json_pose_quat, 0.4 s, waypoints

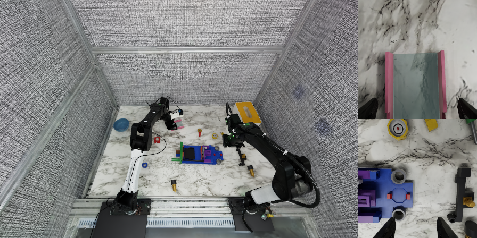R 302 -233 131, 26 0 -97, 0 -100 0, 48. L 531 90 35, 15 -48 -86, -96 -27 -2, 89. Camera -138 52 897, 64 0 -77, 0 -100 -1
{"right": {"position": [0.302, -0.233, 0.131], "rotation": [0.000, -0.991, 0.002, -0.132], "gripper": 0.048}, "left": {"position": [0.531, 0.090, 0.035], "rotation": [0.151, 0.769, -0.584, 0.213], "gripper": 0.089}}

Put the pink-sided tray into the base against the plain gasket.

{"right": {"position": [0.301, -0.233, 0.131], "rotation": [0.000, -0.991, 0.002, -0.131]}, "left": {"position": [0.533, 0.094, 0.025], "rotation": [0.146, 0.779, -0.575, 0.203], "gripper": 0.090}}
